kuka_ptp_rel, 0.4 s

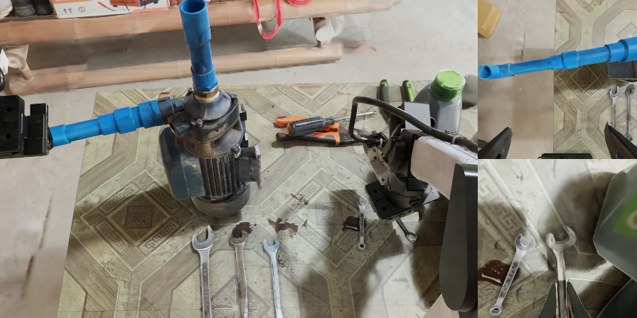R joints -9 91 51 -36 7 -25, 302 -297 36, 22 -16 -96, 24 -95 21, 10. L joints 13 78 98 -85 7 11, 273 274 296, 43 -2 -90, 1 -100 3, 92. Camera -135 6 774, 61 -4 -79, -6 -100 0

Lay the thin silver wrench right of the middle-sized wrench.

R: PTP_REL {A1 -0.04, A2 0.14, A3 -0.08, A4 -0.18, A5 -0.10, A6 0.15}
R: GRIP(0.0)
